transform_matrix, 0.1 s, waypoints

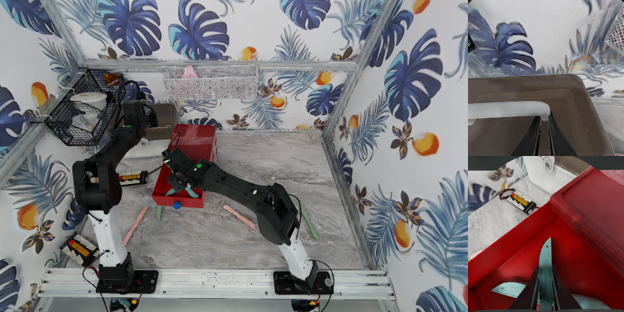R 327 152 179, 46 47 -76, 71 -70 0, 18. L 634 316 233, 91 2 -41, 3 -100 2, 13. Camera -120 -64 872, 63 0 -78, 0 -100 0
right matrix: 0.533 0.712 0.457 0.327 0.538 -0.702 0.466 0.152 0.653 -0.003 -0.757 0.179; gripper: 0.018
left matrix: 0.414 0.029 0.910 0.634 0.027 -0.999 0.019 0.316 0.910 0.017 -0.414 0.233; gripper: 0.013

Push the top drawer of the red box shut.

right matrix: 0.530 0.715 0.456 0.327 0.536 -0.699 0.473 0.152 0.657 -0.006 -0.754 0.180; gripper: 0.030
left matrix: 0.409 0.047 0.911 0.633 0.021 -0.999 0.042 0.317 0.912 0.002 -0.409 0.232; gripper: 0.032
